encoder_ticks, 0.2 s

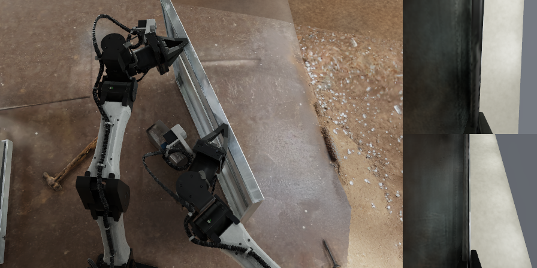R joints 56 90 80 15 70 -96, 356 16 432, 97 -25 3, -3 3 100, 3. L joints 8 123 128 -2 59 -94, 578 165 433, 63 -78 3, 0 3 100, 3. Camera 53 1 1081, 39 9 -91, 22 -98 0
2684,3075,2961,2218,2846,955,3,2138,3447,3499,2029,2716,984,3

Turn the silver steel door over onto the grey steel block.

2686,3079,2963,2210,2851,957,0,2138,3450,3498,2034,2716,987,0
